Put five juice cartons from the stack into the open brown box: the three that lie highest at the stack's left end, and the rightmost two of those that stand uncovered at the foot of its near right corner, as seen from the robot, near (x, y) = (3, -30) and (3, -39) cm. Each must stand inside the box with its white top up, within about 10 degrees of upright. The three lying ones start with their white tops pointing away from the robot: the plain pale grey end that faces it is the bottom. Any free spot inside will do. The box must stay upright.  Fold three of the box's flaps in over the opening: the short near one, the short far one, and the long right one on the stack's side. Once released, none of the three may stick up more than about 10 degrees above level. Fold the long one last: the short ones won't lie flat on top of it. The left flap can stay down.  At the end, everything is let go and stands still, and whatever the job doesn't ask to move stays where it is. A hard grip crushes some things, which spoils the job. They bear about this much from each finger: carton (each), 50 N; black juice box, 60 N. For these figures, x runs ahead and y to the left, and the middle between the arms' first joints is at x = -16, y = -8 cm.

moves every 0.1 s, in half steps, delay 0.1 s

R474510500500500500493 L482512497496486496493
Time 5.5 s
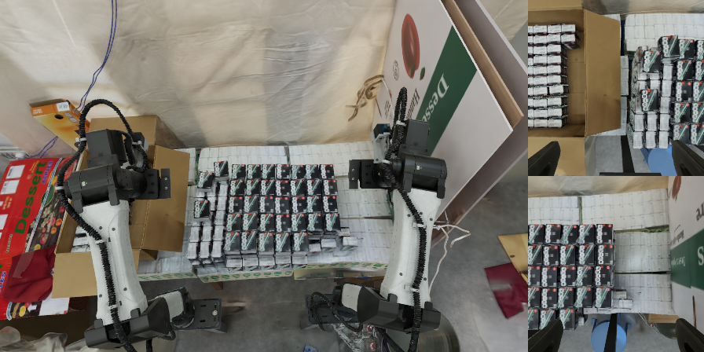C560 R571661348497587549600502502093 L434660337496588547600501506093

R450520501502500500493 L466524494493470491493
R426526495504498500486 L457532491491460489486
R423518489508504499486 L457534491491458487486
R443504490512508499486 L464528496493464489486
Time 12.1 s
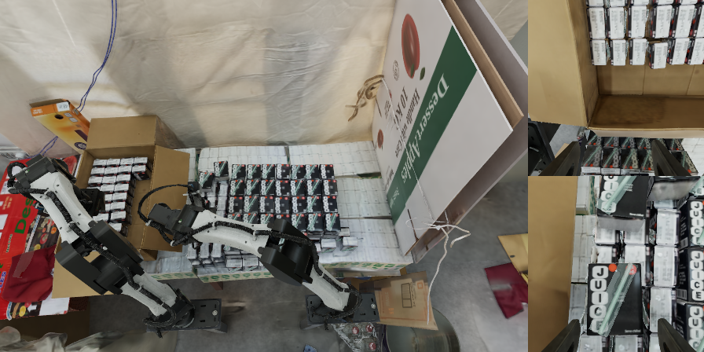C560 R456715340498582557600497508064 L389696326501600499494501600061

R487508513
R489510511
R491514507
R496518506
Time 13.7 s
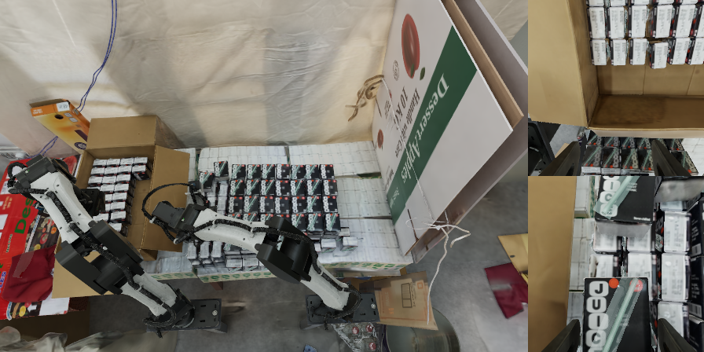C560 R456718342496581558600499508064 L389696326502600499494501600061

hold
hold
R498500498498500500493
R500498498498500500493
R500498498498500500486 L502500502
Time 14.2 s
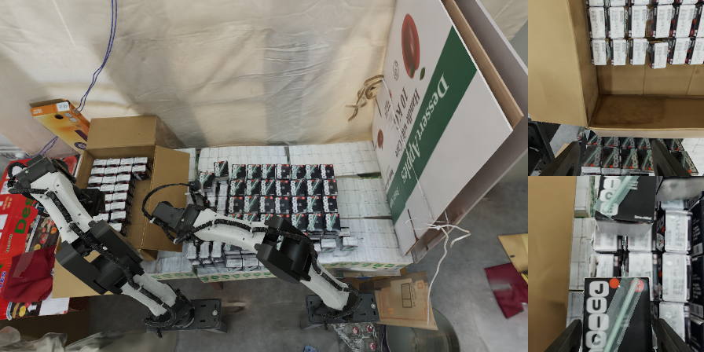C560 R456718342496582558600499508058 L389696326502600499494501600061

R500496498498500500486 L504500504
R502498498500500500487 L527496518509510493508
R506498498500500500493 L550492531517522485508
R509470487500500500493 L568490539525532480500
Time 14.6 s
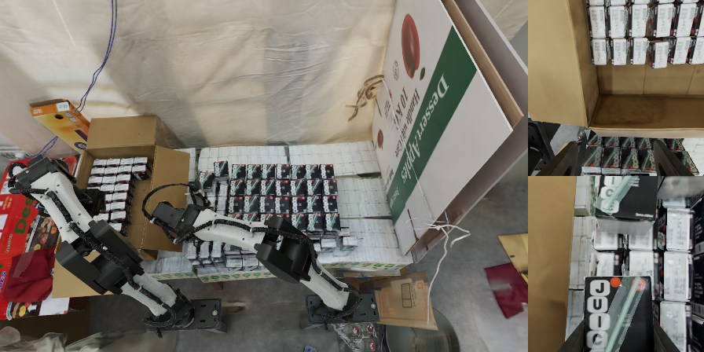C560 R456718342496582557600499508048 L392698327505600500499500600068

R510444475500500500494 L576484539532536478500
R510440475500500500504 L558476530529528484500
R495418484502490504500 L558466530533530484500
R475396490505478510500 L564464534537534482500
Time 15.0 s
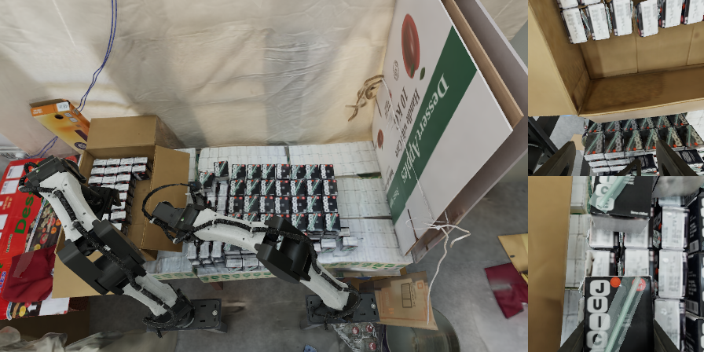C560 R457718341498583556600496508048 L399698330514599507510492599068

R472390500511462519500 L576468535540538479500
R480392507514452523500 L582468538542540477500
R495402512516446525500 L584466540544542477500
R499414520516444529500 L583464542544542477500
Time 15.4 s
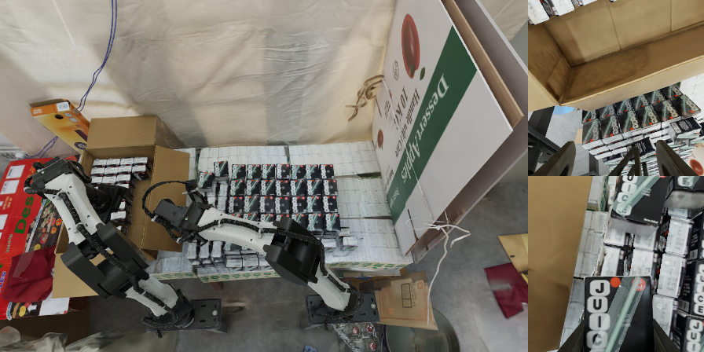C560 R458711340484583554595498531047 L410697335529594517527475593068

R500426526518442531500 L583462542544542477500
R494430524518440533500 L582462540546542475500
R489426519520438535500 L582460538546542475500
R481418519522436538500 L584460536546542473500
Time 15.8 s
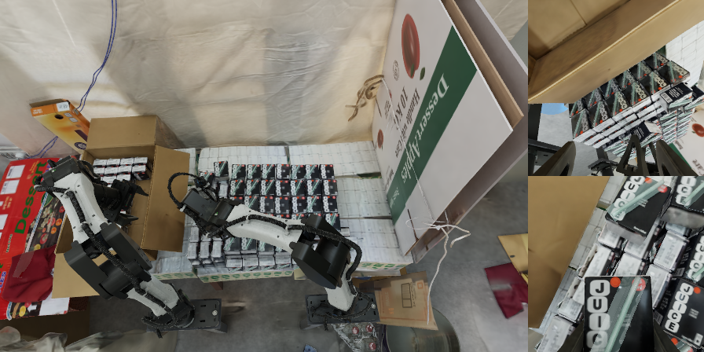C560 R465712343467582548585503553047 L420696339544587523540458582068

R481416517523436540500 L586458538546542473500
R483416515523434540500 L586460536546540471500
R485416513523434540500 L586460534544540471500
R487416511523432540500 L584464532542540469500
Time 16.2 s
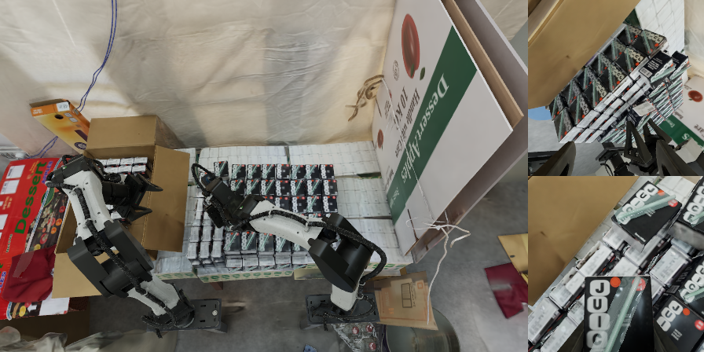C560 R469711346450578538568508573048 L430694344557577527549441564068

R487414509525432540500 L584464532542540469500
R490414505525430540500 L584470530538540464500
R492416503525430540500 L584474528535540462500
R494416504525430540500 L584474526533540462500
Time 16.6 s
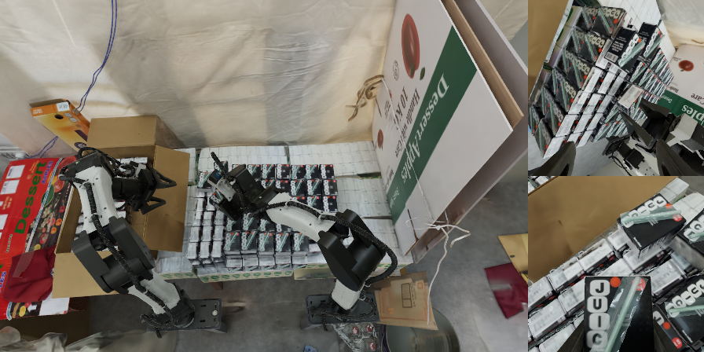C560 R474710350434572524545512588048 L440693349570566525554427542068

R496418504525430540500 L583474524535538462500
R498424506525428540500 L580474525535538462500
R496430506524432536500 L580472527532532464500
R490438505520438531500 L576472527528526468500
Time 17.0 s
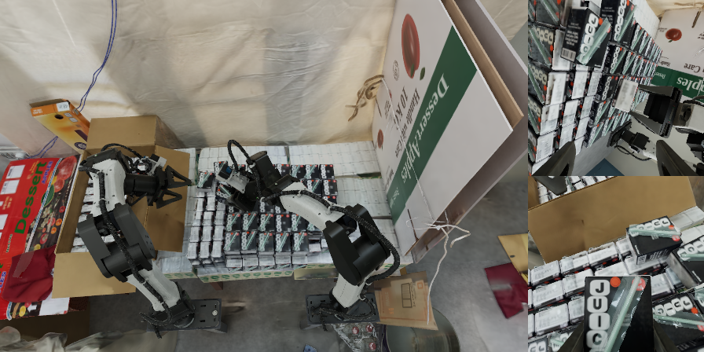C560 R478706354422562509520510598048 L451695352582554517551417522068

R488446497516446527500 L566466527524518472500
R487450491512454523500 L553466524520512475500
R491452491511460521500 L541472521515506479500
R490452495509466521500 L535478518513502483500
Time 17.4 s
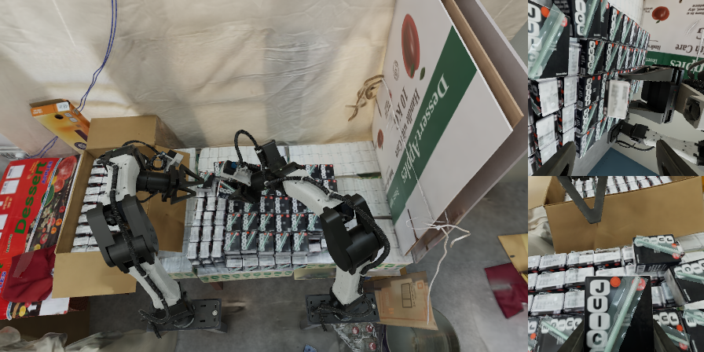C560 R478705356419559499503507600048 L458695353586549513547413513068

R492454497507470518500 L531480516511498487500
R492456495507472518500 L529484514509498487500
R492456495505474518500 L529484512505496486500
R494456496505476518500 L529478512507496486500
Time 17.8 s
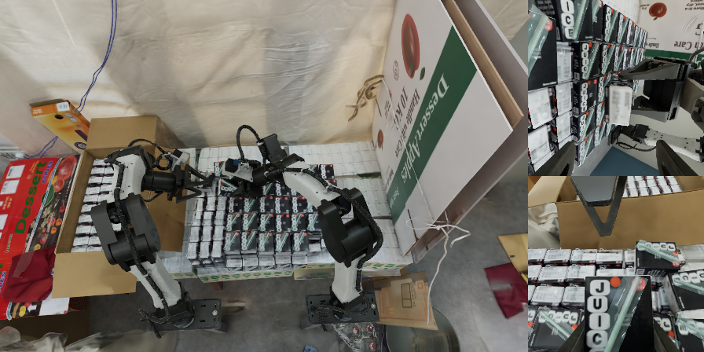C560 R479704357418556491493504600048 L461697354587548513547412511068

R494456498505476518500 L529478510507496486500
R494458494503480516500 L526474508507496488500
R491460489501484516500 L520468507507494488500
R491462485501488514500 L516462507509494489500
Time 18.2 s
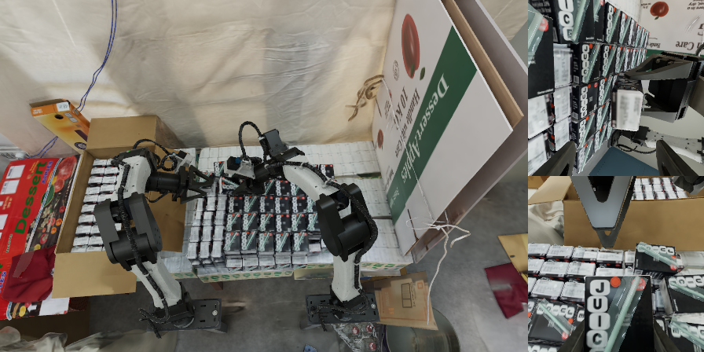C560 R480703358418556488487503599048 L463699355587548512546412512068

R489460487499490514500 L514460505509496489500
R489460491499490514500 L514456503509496489500
R487460491499490514500 L514456503509498489500
R488464493501492514500 L512462503509498489500
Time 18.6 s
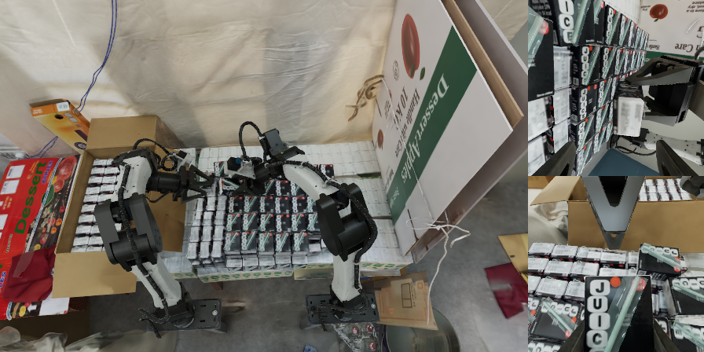C560 R479701358417554486485503599048 L464697355588546514545411511068

R493478491499494510500 L510474503505498490500
R496488494500498506500 L506486500502498494500
R498492496 L502492500
R500494498
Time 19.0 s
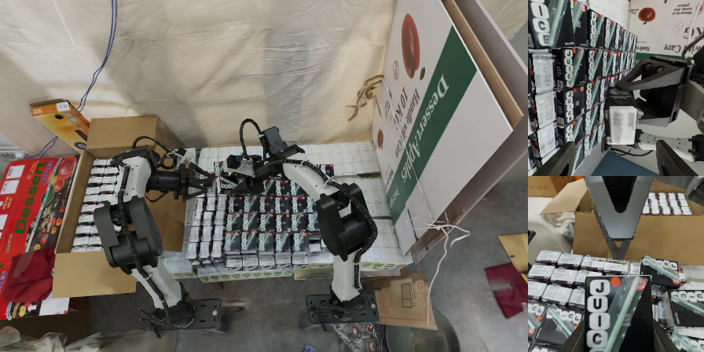C560 R478699357415550483482503598048 L465694356589542516541409509068

R500496500
hold
hold
hold
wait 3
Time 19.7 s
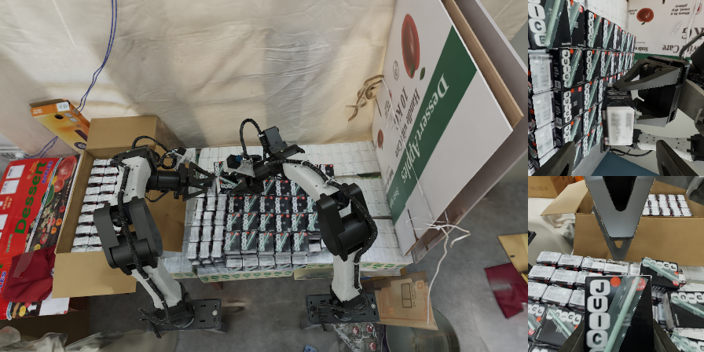C560 R478699357415550484482502598048 L465693356589542516541409509068

hold
R500496500
R500494500
R500496500
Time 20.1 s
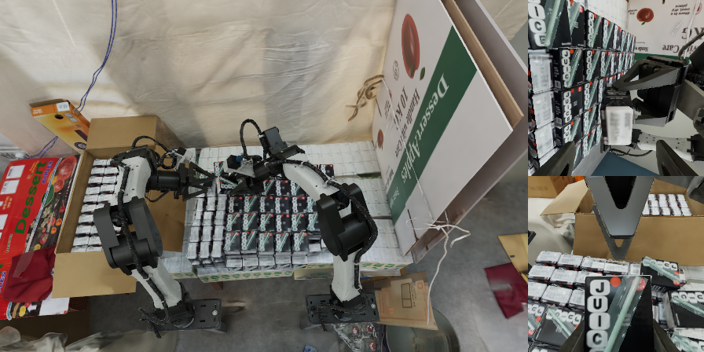C560 R478699357415550484483502598048 L465693356589542516541409509068

hold
hold
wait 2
L510502507
L519502515
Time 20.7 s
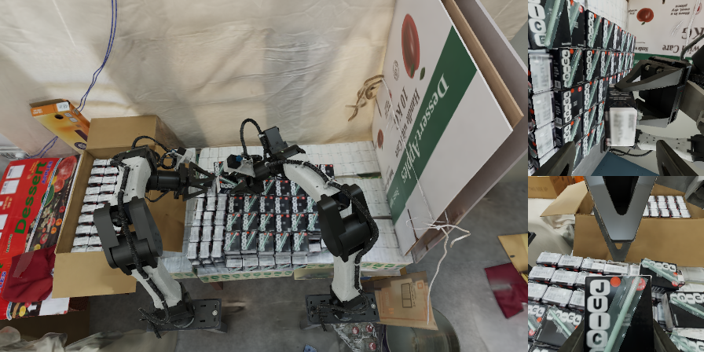C560 R478698357415550484483502598048 L466693356589542516541409510068

L535510520
L544516525
L541520513504498500493
L534516504506498500493
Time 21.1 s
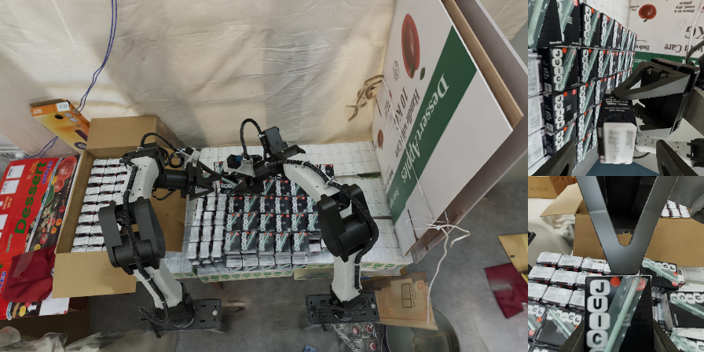C560 R478698357415550484483502598048 L472696356589543513542410512063

L518508505508496501486
L507500513510498501486
L501500514510498501486
L501502512508500501486
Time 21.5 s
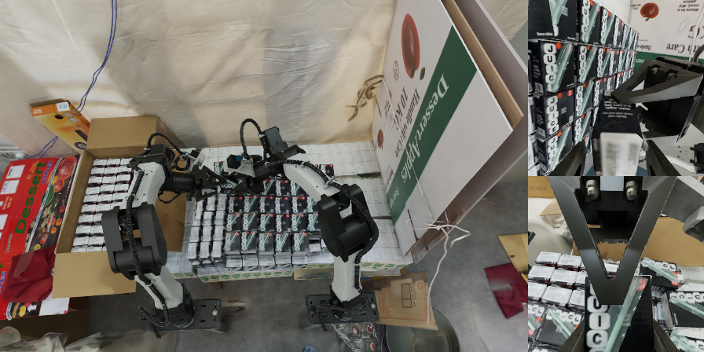C560 R478698357415550484483502599048 L474696356589543515542410512046

L501502510508500501486
L501502508508500501486
L502502506506500500492
L502500506504500500493
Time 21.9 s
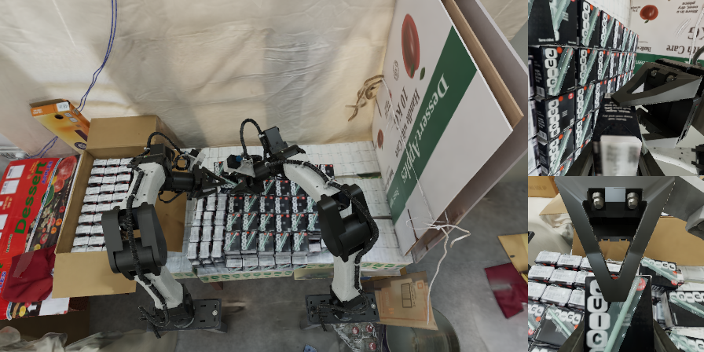C560 R479699357415550485483502599048 L474697356589543516542410511033

L502500504504500500493
L502500504502500498494
R500500498498498500521 L502500502502500498504
R500498498498498500521
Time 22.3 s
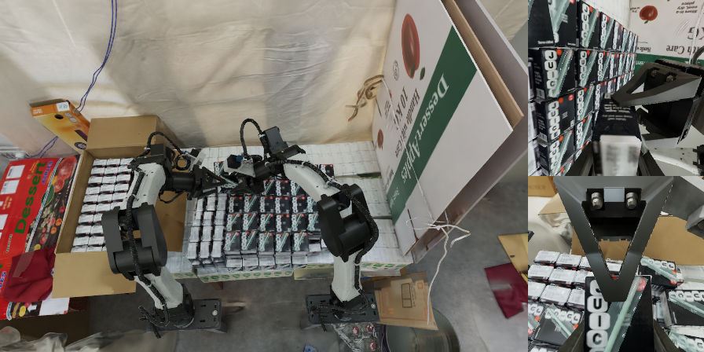C560 R479699357415551485483501599054 L474697357589543516542410510033

R500498498498498500514
hold
hold
hold
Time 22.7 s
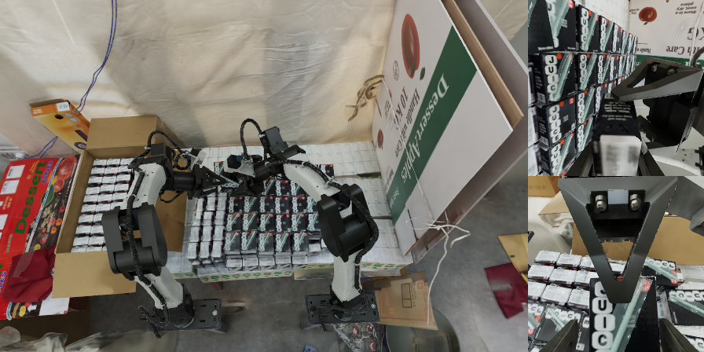C560 R479699357415551484483502599067 L474697357589543517542410509033

R513488511498508500500 L473492484492494503500
R529480522498518498500 L448486470487486507500
R533480522498522498500 L444484466485486509500
R532476526496530496500 L428478469485482513500
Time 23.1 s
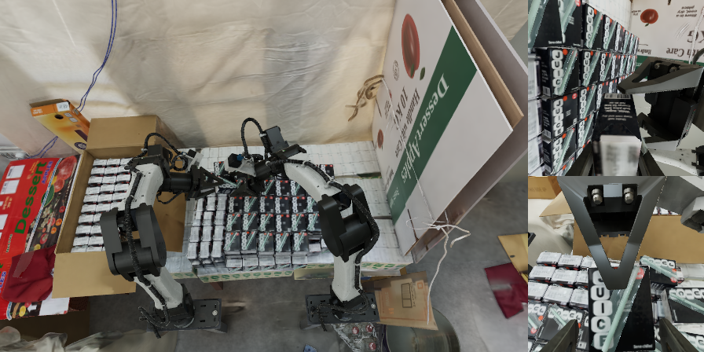C560 R481697358415550487487504599067 L469696356587545520542411514033

R524484524497534492500 L424480471481480517500
R516496527497536490500 L422482475479480517500
R508506529497542488496 L413482480477476520500
R502512526495550488500 L411484480472472524500
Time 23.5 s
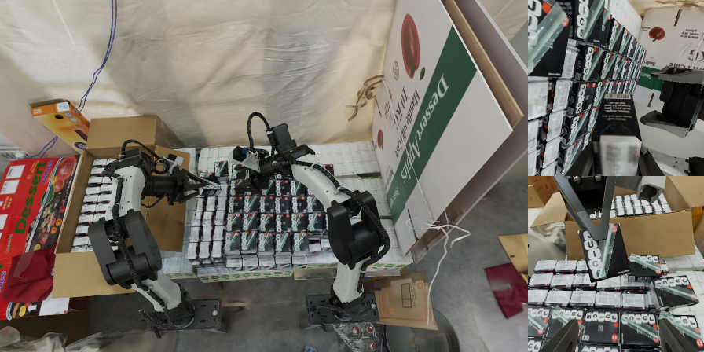C560 R483693360415552497500507600067 L457694353582551526545415527033

R500510524499542490500 L435488482477480520500
R489508521501544492500 L435494478473476520500
R482508523503548492500 L434500473468472522500
R479516519501554490500 L422502469464464524500
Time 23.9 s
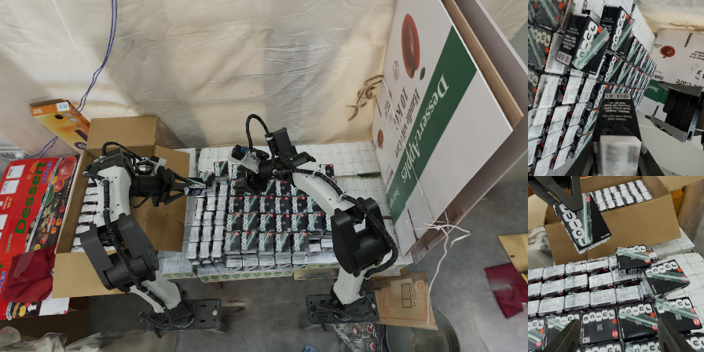C560 R482695361418557509519511598065 L447694352574561529548422541033

R477514520501558490500 L416504466464460528500
R476510526503562490500 L418504462464460528500
R480510529503564492500 L420506461462458528500
R482510529503566492500 L418508460462458528500
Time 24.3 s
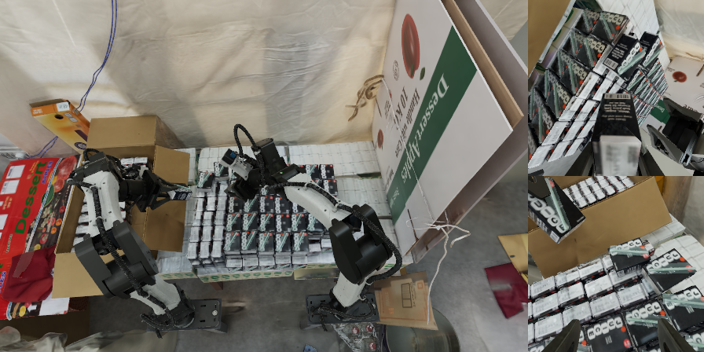C560 R477699359426563523539513591065 L436695348560573533545435561033

R484510529503568492500 L416510460462458528500
R486508529505568492500 L416508460462458530500
R488508529505568492500 L415506458462458530500
R486508531504570494500 L415504456462456532500
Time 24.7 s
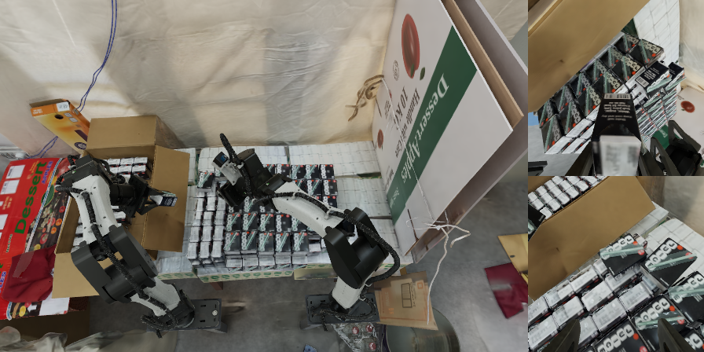C560 R472701357439569539563512577065 L424698343543585530537453580033

R484508533505570492500 L413504454462456532500
R484514533505570492500 L413504454460456531500
R488524529501570488500 L413504454460456531500
R494530526499570488500 L411506452460456531500
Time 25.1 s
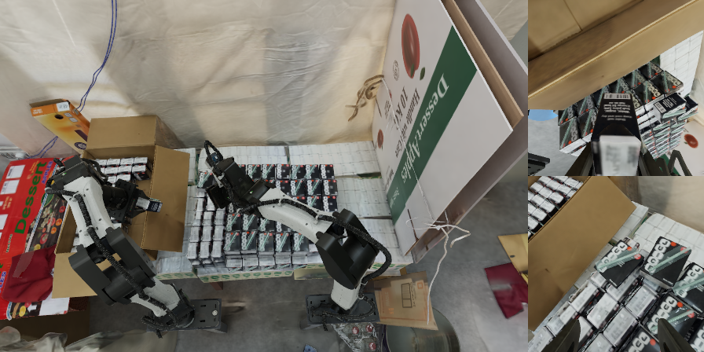C560 R467701357451571550578511561065 L415698339529592525526467591033

R494528524499570486500 L411512450458454529500
R497526520501570486500 L407520452456454529500
R499526516501570484500 L405526458454454529500
R501528514501566484500 L410550464456458525500
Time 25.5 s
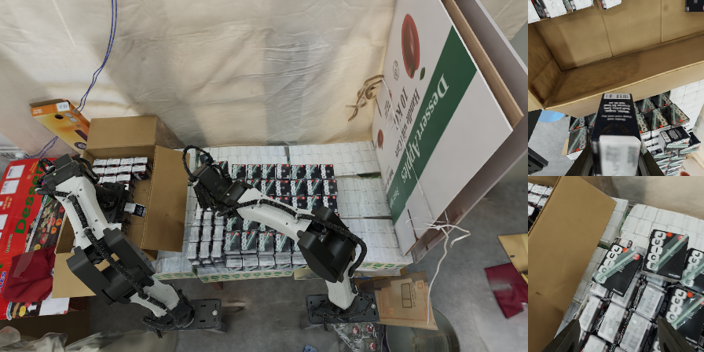C560 R461703358468575558592510538065 L405699336514598516510482598033

R501528514501564482500 L418570468460462523500
R509528513503554482500 L431568475467470520500
R509528513503550482500 L447582478475480518500
R511530513503546480500 L463592479481486515500
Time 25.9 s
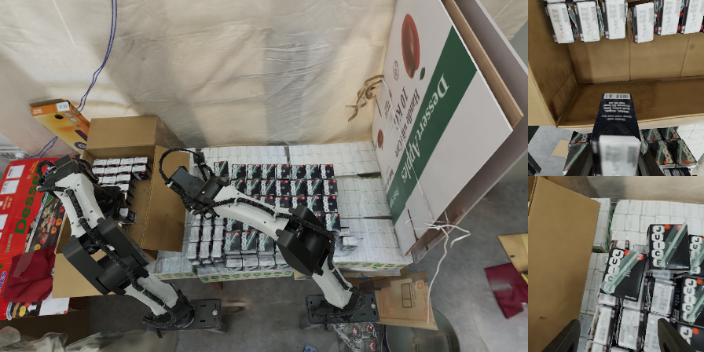C560 R457704358483578560598508517065 L398708334507600506497495600033

R501528516505546480500 L473604480485490513500
R509530511505536480500 L473578488489494513500
R517540517507528480500 L470578492491496513500
R522544526507520480500 L471584490491496513500
